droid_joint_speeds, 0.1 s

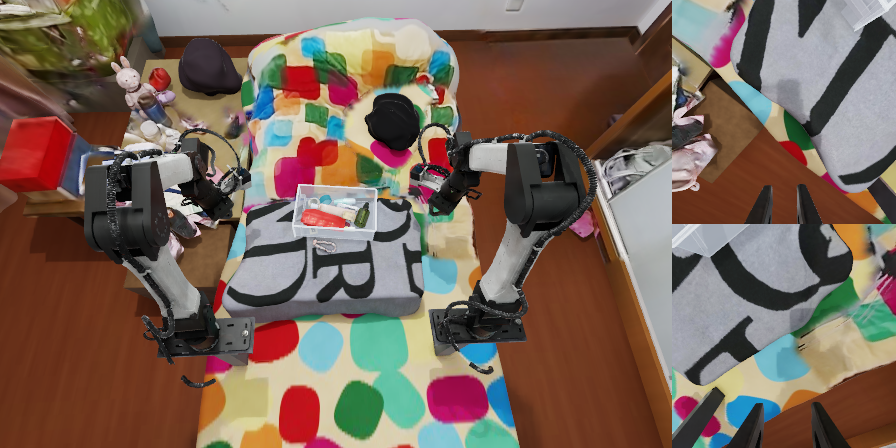R joints 1 108 60 -38 -9 -49, 325 -278 156, 6 16 -99, 77 -63 -5, 32. L joints 3 104 59 -39 10 53, 326 300 174, 12 -16 -98, -77 -64 1, 16. Camera -174 21 996, 48 -2 -88, -4 -100 0

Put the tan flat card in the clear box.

[-0.09, -0.02, -0.01, -0.03, -0.01, -0.06, 0.66, 0.00, 0.00, 0.00, 0.00, 0.00, 0.00, 0.83]
